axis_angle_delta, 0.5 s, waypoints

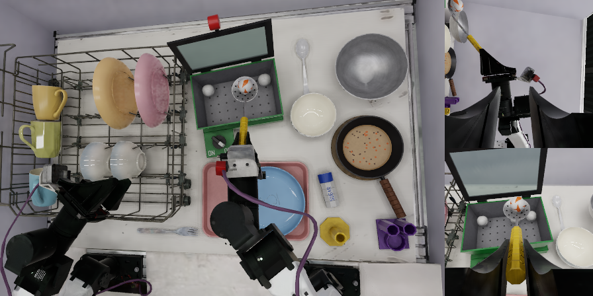R 360 -131 266, 98 4 -18, 4 -100 -2, 16. L 269 112 339, 80 -60 2, 7 12 99, 33. Camera 288 -206 876, 8 19 -98, 0 -98 -19

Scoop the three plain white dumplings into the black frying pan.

right position: -3.0 -8.0 -1.0; rotation: -0.11 0.12 -0.99 10.0; gripper: 0.0
left position: 0.0 0.1 0.0; rotation: -0.93 -0.33 0.15 0.4; gripper: 3.3
